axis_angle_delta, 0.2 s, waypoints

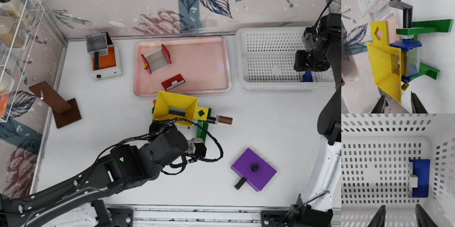R 525 -398 84, 29 0 -96, -2 -100 -1, 41. L 237 72 230, 74 -18 -65, -63 14 -76, 33. Camera -11 7 905, 40 8 -91, 2 -100 -8

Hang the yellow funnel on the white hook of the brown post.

right gripper: 4.0
left position: 0.2 0.0 -0.5; rotation: 0.83 0.46 0.31 0.8; gripper: 3.2
